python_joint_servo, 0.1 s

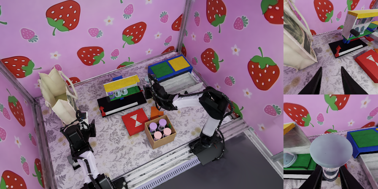R joints 32 95 48 22 28 23, 429 -129 150, 93 2 -37, -4 -99 -16, 35. L joints 8 65 31 5 30 16, 345 268 163, 82 -39 -42, -43 -90 0, 45. Camera -185 196 1096, 50 -24 -83, -43 -90 -1
right.servo_j([0.565, 1.653, 0.837, 0.381, 0.490, 0.395])
right.gripper.move(0.035)
left.servo_j([0.139, 1.134, 0.535, 0.089, 0.525, 0.273])
left.gripper.move(0.045)

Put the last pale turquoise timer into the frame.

right.servo_j([0.607, 1.687, 0.873, 0.512, 0.574, 0.475])
right.gripper.move(0.024)
left.gripper.move(0.046)
